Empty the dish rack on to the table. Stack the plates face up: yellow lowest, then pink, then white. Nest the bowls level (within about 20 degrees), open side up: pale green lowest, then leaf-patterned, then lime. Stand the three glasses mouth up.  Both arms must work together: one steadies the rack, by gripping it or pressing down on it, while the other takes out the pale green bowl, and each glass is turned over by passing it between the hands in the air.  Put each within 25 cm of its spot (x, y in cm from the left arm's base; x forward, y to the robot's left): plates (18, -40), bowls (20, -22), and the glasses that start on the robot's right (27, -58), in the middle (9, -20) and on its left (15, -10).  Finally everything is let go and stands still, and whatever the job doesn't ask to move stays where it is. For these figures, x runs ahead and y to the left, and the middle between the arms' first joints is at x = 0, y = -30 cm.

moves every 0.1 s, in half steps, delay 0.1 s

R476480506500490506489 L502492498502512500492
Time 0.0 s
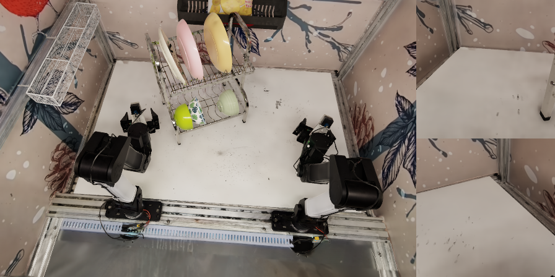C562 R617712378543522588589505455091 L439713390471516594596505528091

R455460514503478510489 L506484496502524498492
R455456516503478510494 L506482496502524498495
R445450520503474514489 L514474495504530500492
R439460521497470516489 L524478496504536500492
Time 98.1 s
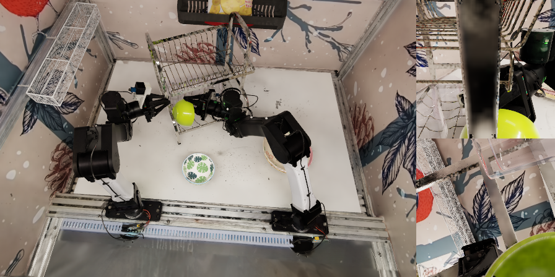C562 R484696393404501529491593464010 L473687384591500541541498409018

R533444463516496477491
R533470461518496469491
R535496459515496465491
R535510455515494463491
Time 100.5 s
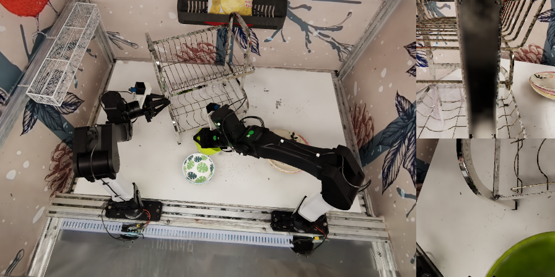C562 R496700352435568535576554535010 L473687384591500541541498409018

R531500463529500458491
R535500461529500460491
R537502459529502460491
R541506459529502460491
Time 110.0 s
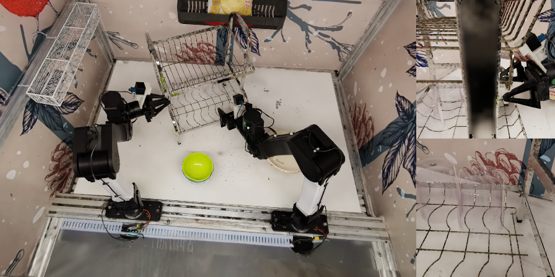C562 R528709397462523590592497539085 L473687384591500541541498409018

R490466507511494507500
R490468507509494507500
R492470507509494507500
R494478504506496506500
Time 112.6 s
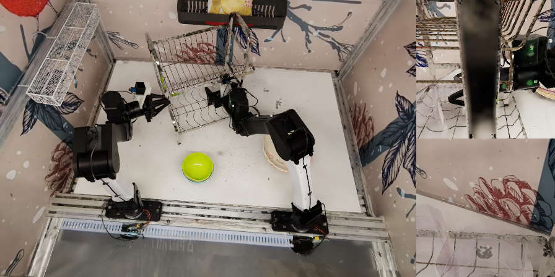C562 R514708424459513590591499542085 L473687384591500541541498409018

R495534516490500495500
R495536514490500495500
R497538510489500493500
R497540510489500493500
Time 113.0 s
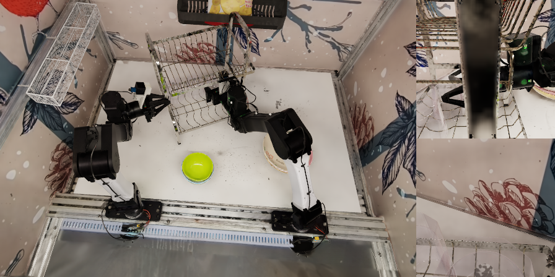C562 R513708427459513590591499542085 L473687384591500541541498409018

R495540510490500495500
R497538508492500495500
R500538504492500495500
R502536500492500495500
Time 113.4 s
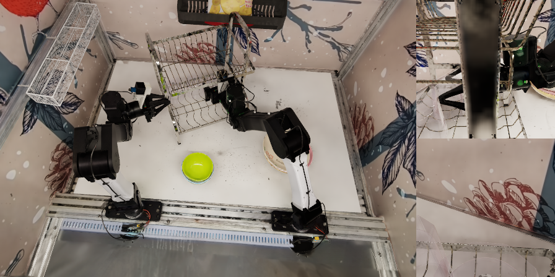C562 R512709429459513590591499542085 L473687384591500541541498409018

R502534500492500495500
R502532500492500495500
R502532500492500495500
R502530500492500495500
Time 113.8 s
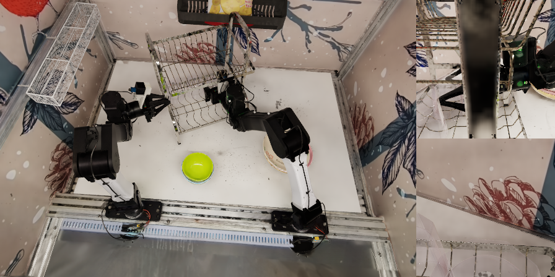C562 R512710429459515590591499542085 L473687384591500541541498409018

R502520498494500496500
R500508498
hold
hold
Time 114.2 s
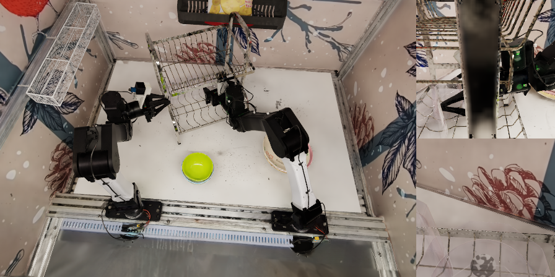C562 R512713429459519589591498542085 L473687384591500541541498409018

hold
R500496500
R500496500
R500496500
R500496500
R500496500
R500496500
hold
R500496500502500500460
R500496500502500500460
R500496500502500500460
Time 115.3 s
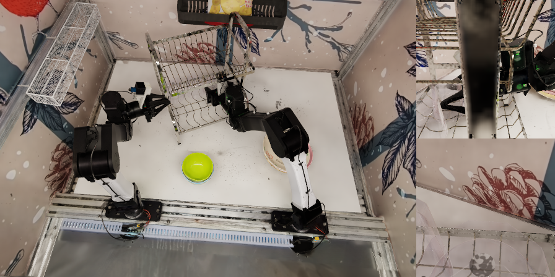C562 R512714429459519589591498542073 L473687384591500541541498409018

R500496500502500500460
R500496500502500500460
R500484500
R500472500
R500462500
R500452500
R500452500
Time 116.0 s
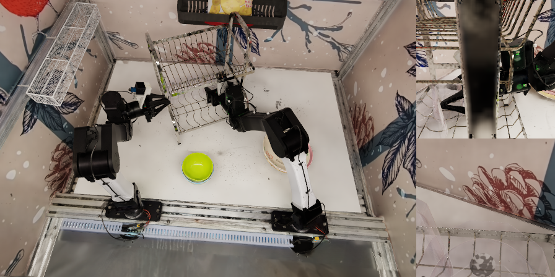C562 R512714429459519589591498542073 L473687384591500541541498409018

R500454500
R500454500
R500454500
R500456502504500504490
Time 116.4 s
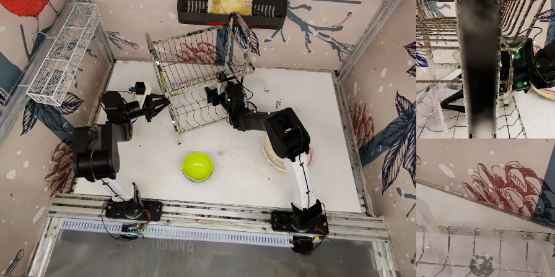C562 R512713428459522589591498542073 L473687384591500541541498409018

R498456504506500506490
R498458504509500507490
R496460506511500507490
R496462506511500507490
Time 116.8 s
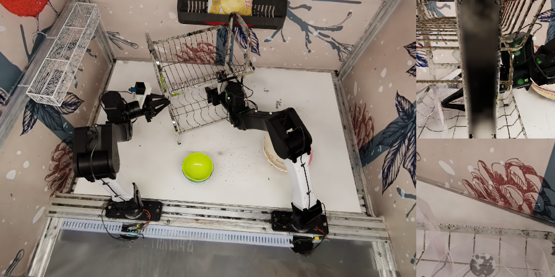C562 R512712428459524588591497542073 L473687384591500541541498409018

R498468504509500507490
R498476502508500505490
R498484502506500504490
R498492502
